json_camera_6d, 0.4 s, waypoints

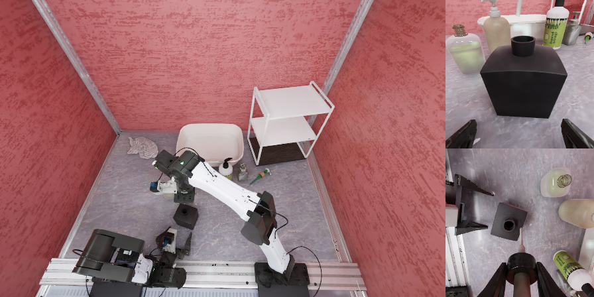R -143 178 739, -17 54 83, -3 -84 54, 33. L -183 353 829, 24 -61 76, 97 19 -15, 91. Camera 898, 0 -64 -77
{"right": {"position": [-0.143, 0.178, 0.739], "rotation": [-0.986, -0.065, -0.156, -0.030, -0.840, 0.542], "gripper": 0.033}, "left": {"position": [-0.183, 0.353, 0.829], "rotation": [0.051, -0.773, -0.632, 0.969, 0.191, -0.154], "gripper": 0.091}}

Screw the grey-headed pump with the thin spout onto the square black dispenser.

{"right": {"position": [-0.143, 0.177, 0.739], "rotation": [-0.986, -0.065, -0.156, -0.030, -0.840, 0.542], "gripper": 0.023}, "left": {"position": [-0.167, 0.339, 0.844], "rotation": [0.022, -0.785, -0.619, 0.962, 0.185, -0.200], "gripper": 0.091}}
